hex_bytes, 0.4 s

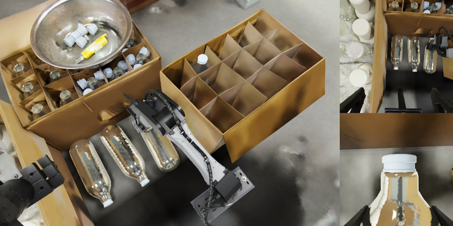R -118 1069 417, -9 92 39, 88 -11 47, 83. L -294 501 63, -27 87 41, 82 -2 57, 93. Camera 1127, 0 92 40, 100 0 0

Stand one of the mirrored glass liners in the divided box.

56D8536F28018208121A9800800800800800800000
